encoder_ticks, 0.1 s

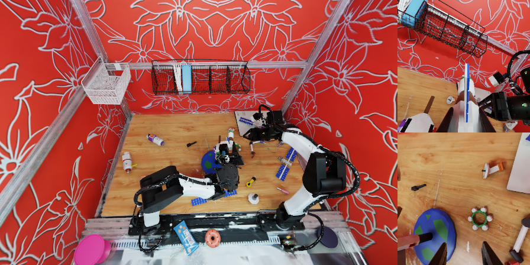R joints 3 95 72 -33 -29 0, 407 -201 157, 46 52 -72, 30 -86 -42, 41. L joints -72 103 56 59 -64 -15, 271 -66 265, 99 -15 8, -17 -89 42, 28. Camera -148 96 863, 64 -2 -77, -3 -100 1
2086,3131,2863,1668,1714,2044,41,1226,3223,2680,2715,1318,1880,28

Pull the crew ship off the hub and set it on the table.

2095,3163,2973,1462,1604,2043,40,1231,3219,2687,2715,1333,1877,0
